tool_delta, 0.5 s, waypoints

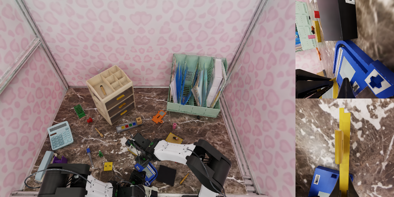R -40 877 311, -25 95 20, 54 -3 84, 8. L -31 891 233, 47 56 69, -29 83 -48, 0. Camera 912, -1 77 63, 100 1 0

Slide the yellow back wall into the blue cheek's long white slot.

R448494484503492498492 L486523503491496507500
